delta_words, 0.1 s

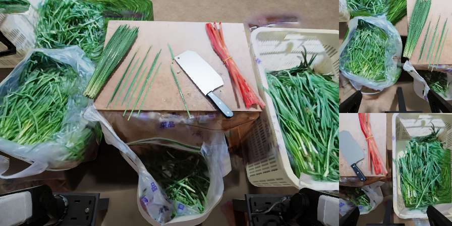R 368 255 224, -1 89 45, 100 1 0, 95. L -340 256 244, 0 89 46, 100 0 -2, 95. Camera 561, 0 91 41, 100 0 0

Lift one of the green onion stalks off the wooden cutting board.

L right 3 down 5 away 2 tipaway 1 close 40
